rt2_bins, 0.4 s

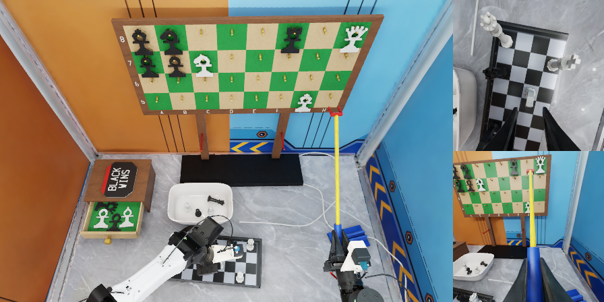R 292 -304 324, 99 7 9, 7 -100 -2, 18. L 278 29 103, 9 -32 -94, -99 -13 -5, 38. Camera 4 -18 1129, 57 1 -82, 1 -100 -1

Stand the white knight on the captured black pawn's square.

0 128 128 128 128 128 128 255 128 129 114 134 136 129 151
